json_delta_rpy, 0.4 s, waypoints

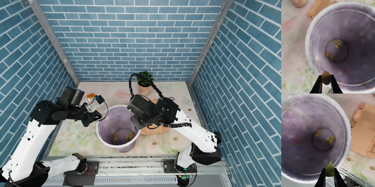R 154 -41 328, 33 33 -88, 52 -85 -13, 13. L 186 161 326, 34 -47 -82, -81 -59 0, 14. Camera -125 -45 883, 64 -2 -77, -1 -100 2

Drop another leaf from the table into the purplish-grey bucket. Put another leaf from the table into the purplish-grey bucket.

{"right": {"position": {"x": 10.5, "y": 43.1, "z": -7.6}, "rotation": {"roll": 0.1, "pitch": -1.7, "yaw": -4.0}, "grip": 0.55}, "left": {"position": {"x": -0.9, "y": -42.5, "z": -6.6}, "rotation": {"roll": -7.4, "pitch": -1.1, "yaw": -1.6}, "grip": 0.55}}
